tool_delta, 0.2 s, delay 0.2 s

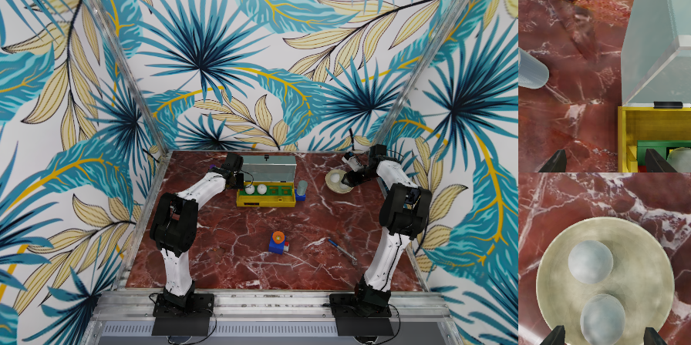R 428 810 605, -24 89 40, 87 2 49, 58. L -110 791 571, 0 84 55, 100 -1 1, 58. Camera 889, 1 78 62, 100 -1 0

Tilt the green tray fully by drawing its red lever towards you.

R510499483499504498501 L475502498500494503501
